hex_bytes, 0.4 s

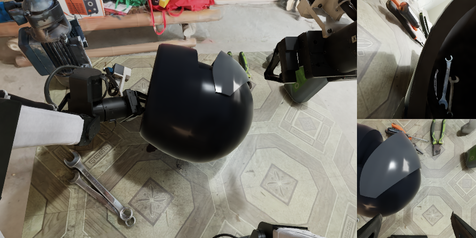R 232 251 263, -9 89 44, 98 1 17, 92. L -31 482 344, 81 34 48, 49 -85 -22, 26. Camera 552, 8 85 52, 100 -10 0

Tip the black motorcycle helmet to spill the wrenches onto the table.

800800800800800800ACF8077F37FD7F67EC7FF759
